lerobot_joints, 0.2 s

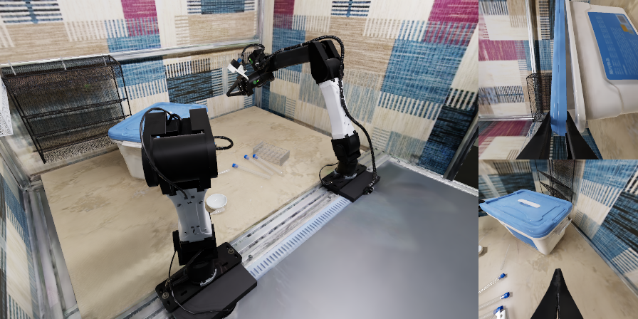R joints -2 118 100 -31 -58 -45, 509 -181 216, 37 83 -41, 91 -41 -1, 0. L joints -27 70 13 56 -17 91, 335 188 196, 98 -18 -3, -3 2 -100, 18. Camera -327 460 564, 65 -54 -54, -64 -77 0
{"right_j1.pos": -2.4, "right_j2.pos": 117.8, "right_j3.pos": 100.3, "right_j4.pos": -31.5, "right_j5.pos": -58.0, "right_j6.pos": -44.8, "right_grip.pos": 0, "left_j1.pos": -26.7, "left_j2.pos": 70.1, "left_j3.pos": 13.4, "left_j4.pos": 56.2, "left_j5.pos": -16.9, "left_j6.pos": 90.8, "left_grip.pos": 20}

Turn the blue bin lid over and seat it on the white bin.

{"right_j1.pos": -2.4, "right_j2.pos": 117.8, "right_j3.pos": 100.3, "right_j4.pos": -31.5, "right_j5.pos": -58.0, "right_j6.pos": -44.8, "right_grip.pos": 0, "left_j1.pos": -26.7, "left_j2.pos": 69.5, "left_j3.pos": 13.5, "left_j4.pos": 54.5, "left_j5.pos": -16.9, "left_j6.pos": 90.9, "left_grip.pos": 0}
